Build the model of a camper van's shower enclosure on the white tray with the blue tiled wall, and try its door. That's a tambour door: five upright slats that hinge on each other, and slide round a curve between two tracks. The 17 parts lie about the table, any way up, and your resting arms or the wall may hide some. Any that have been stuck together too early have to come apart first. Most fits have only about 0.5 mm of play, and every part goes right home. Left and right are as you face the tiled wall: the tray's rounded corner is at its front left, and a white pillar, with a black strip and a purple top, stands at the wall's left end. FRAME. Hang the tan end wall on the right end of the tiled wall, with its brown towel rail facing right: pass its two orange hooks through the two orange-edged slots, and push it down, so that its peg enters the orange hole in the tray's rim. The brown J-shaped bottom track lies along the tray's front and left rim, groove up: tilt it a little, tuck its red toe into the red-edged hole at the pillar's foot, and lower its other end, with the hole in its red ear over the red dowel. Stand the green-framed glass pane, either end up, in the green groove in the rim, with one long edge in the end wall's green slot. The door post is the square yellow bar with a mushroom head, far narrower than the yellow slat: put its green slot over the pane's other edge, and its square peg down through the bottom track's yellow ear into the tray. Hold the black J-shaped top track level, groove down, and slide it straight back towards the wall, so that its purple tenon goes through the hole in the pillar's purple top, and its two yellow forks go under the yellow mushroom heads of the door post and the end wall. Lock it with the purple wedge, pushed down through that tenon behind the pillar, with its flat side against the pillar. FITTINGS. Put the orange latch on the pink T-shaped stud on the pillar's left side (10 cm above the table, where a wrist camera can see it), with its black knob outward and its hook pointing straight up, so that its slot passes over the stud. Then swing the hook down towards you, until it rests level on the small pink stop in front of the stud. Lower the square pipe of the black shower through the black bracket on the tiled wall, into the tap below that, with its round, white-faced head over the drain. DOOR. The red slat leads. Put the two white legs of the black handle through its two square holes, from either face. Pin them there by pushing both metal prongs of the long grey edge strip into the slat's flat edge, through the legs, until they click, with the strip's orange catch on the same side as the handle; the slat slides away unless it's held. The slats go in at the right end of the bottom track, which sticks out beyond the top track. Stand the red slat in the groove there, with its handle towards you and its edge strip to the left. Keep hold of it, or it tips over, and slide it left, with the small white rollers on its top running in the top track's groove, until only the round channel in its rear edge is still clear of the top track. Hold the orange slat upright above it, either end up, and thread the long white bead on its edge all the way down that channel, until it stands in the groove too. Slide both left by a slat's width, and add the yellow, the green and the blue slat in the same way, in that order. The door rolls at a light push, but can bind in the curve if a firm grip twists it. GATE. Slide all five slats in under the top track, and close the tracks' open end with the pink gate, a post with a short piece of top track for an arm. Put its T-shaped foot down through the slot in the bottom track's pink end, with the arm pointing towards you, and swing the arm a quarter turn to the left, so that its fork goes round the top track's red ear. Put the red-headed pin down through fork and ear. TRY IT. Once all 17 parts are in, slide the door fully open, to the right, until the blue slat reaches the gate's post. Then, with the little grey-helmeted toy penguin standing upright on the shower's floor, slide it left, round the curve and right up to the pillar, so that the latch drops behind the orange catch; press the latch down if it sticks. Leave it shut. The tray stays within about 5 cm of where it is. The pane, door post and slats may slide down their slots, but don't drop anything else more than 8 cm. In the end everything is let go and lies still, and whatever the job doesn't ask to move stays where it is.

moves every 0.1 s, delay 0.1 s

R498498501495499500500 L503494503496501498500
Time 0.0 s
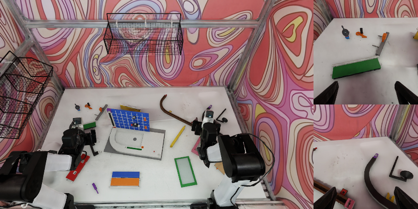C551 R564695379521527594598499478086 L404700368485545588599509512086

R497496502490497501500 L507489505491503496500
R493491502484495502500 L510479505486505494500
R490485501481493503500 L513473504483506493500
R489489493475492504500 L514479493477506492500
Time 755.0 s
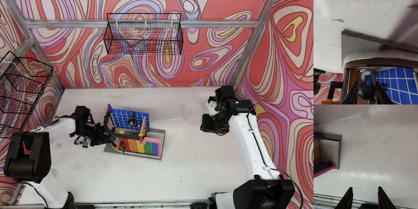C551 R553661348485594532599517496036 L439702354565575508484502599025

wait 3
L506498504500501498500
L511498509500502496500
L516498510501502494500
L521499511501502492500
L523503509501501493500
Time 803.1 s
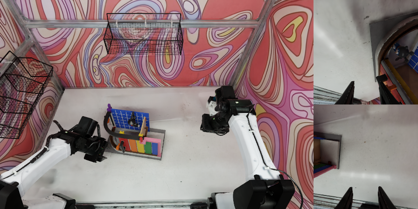C551 R553661348485594532599517496036 L440693333532593519535469588036

L487503497514515521495
L487504497513515520500
L488503497513516520500
L490502497513516520500
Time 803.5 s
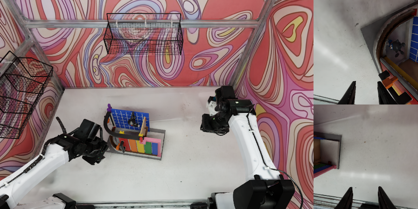C551 R553661348485594532599517496036 L439690331522593528554464576031

L492502497514517520500
L493502497514517519500
L493503499513518519500
L496503500513518518500
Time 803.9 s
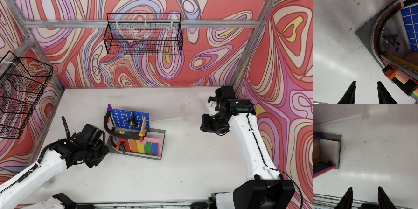C551 R553661348485594532599517496036 L440688329516592537574464557031

L498504501513519518500
L501505502514519517500
L502504504515519516500
L504503506516518515495
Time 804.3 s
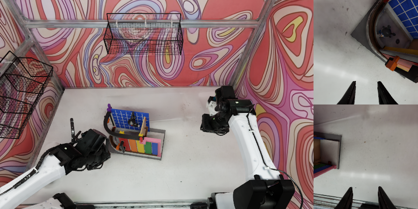C551 R553661348485594532599517496036 L442688327513590543588470536030

L506501507517518515495
L508500507517519514500
L510499508518519514500
L511498509518518513500
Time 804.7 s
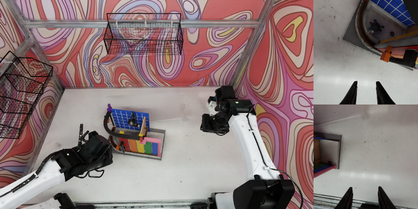C551 R553661348485594532599517496036 L445688326514586549596476516027

L514497509519518512500
L515495510520517511500
L517494511521517511500
L518493513523515510500
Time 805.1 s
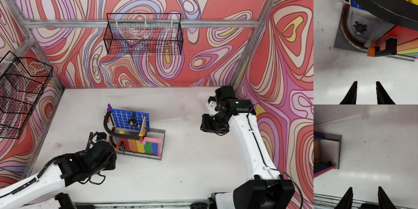C551 R553661348485594532599517496036 L450687326517581557598484492027

L517492515523513509500
L512494515520509507500
L508494518518504506500
L506495519516501504500
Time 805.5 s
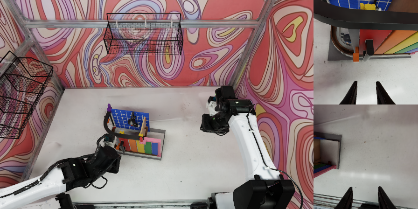C551 R553661348485594532599517496036 L455686327521573565597493477027

L505496519515499504500
L504498518514498504500
L504499517513498504500
L504499516513498503500
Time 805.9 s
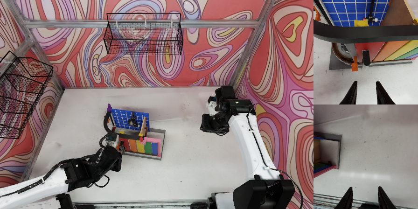C551 R553661348485594532599517496036 L456685331520567572597499475027

L502499514511498503500
L501499510509498502500
L501499508507498501500
L500500507506498501500
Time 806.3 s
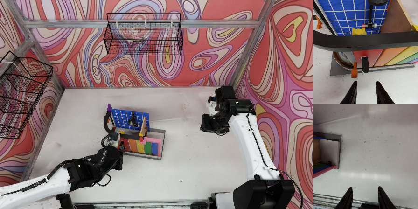C551 R553661348485594532599517496036 L457684332520564574596501474027

L500501506506497501500
L499502505505497501500
L499501504504498501500
L500499504503498500500
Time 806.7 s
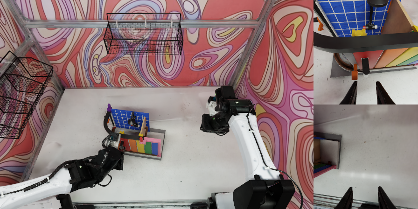C551 R553661348485594532599517496036 L457685333518562577597503475027

L501498503
hold
hold
hold
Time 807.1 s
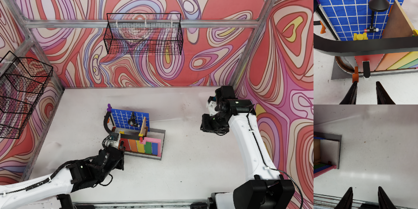C551 R553661348485594532599517496036 L457684334517560578597503476027

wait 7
L500504505
L501508511
L503509513499500500494
L504507514500501499494
L506503512501502497495
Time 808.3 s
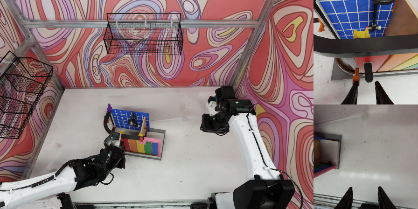C551 R553661348485594532599517496036 L457688337515562577597505477021

L506502512502502497500
L506501509501502497500
L505500506
L504498504
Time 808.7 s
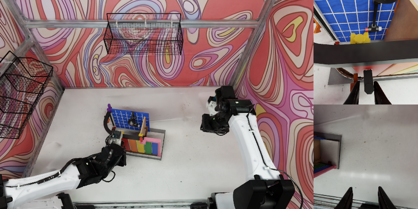C551 R553661348485594532599517496036 L458689338516561577597504477020

L502497504
L502498503
L497498504
L492498504501500499500
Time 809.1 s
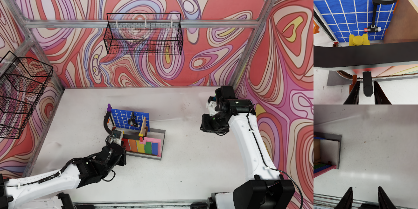C551 R553661348485594532599517496036 L458689339517561577597503476020

L485498504
L480497504
L476498505501504501500
L477499506501508502500
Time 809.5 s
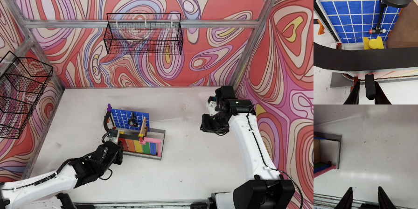C551 R553661348485594532599517496036 L452689341517560578597502477019

L480499506501515502500
L485498506501521501500
L489496507501526500500
L494495507502530500500
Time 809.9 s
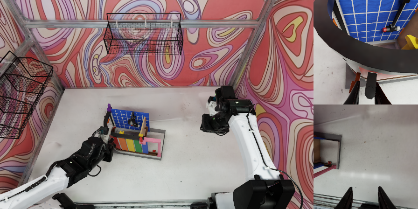C551 R553661348485594532599517496036 L442690344523562575595503468019

L497495507502532500500
L500494507503533500500
L502493509503534499500
L503487513505534498500
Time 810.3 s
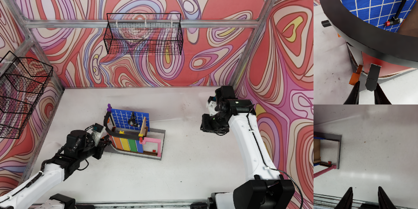C551 R553661348485594532599517496036 L435693348539564566585502448019

L504484515506534498500
L503484515506534498500
L504485514505533498500
L503487514504532497500
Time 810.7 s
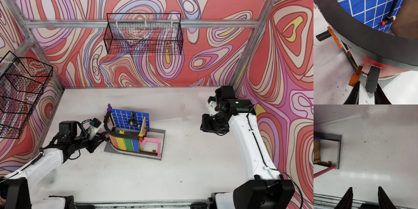C551 R553661348485594532599517496036 L432691355555564554569502428019

L504488513503532497500
L504490512502531497500
L505491509502529496500
L506491506501526496500
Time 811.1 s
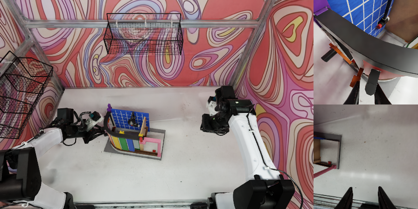C551 R553661348485594532599517496036 L431690364567563539547504412019

L507492501500522495495
L507492499499517495495
L507492497498514495500
L506492498498512495500
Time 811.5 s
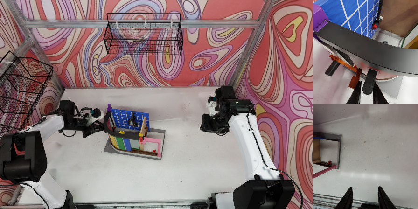C551 R553661348485594532599517496036 L431690367573563526530505405015

L506491500498512495500
L507491501498512495500
L507491501498512494500
L507491501497511494500
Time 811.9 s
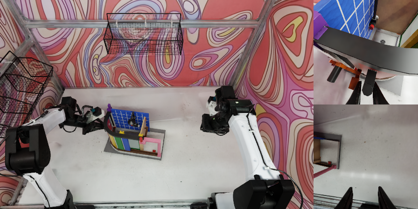C551 R553661348485594532599517496036 L431690370575564520521506402015

L508491501497510494500
L508491501497509495500
L508491500497509495500
L508491501497508495500
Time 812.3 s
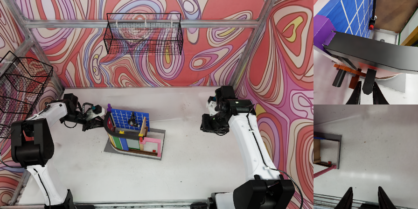C551 R553661348485594532599517496036 L431690373576564513512507401015

L508492501496507494500
L509492501496506494500
L509492501496505494500
L509492504497505495500
